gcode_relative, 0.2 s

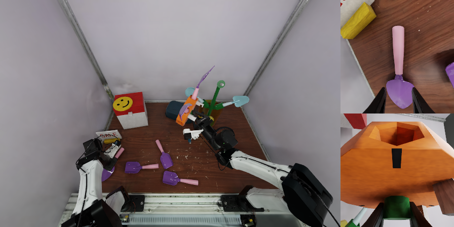R 349 -56 316, 80 55 23, -23 -6 97, 32. L 197 417 81, 33 14 -93, -38 -89 -27, 40. Camera -49 63 800, 64 1 -77, 0 -100 -1

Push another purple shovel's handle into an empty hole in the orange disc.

T1 G91 G1 X-0.2 Y0.3 Z0.0 A0.0 B0.0 C0.1 S0.0
T2 G91 G1 X3.3 Y0.7 Z-6.7 A0.6 B0.3 C0.0 S41.0
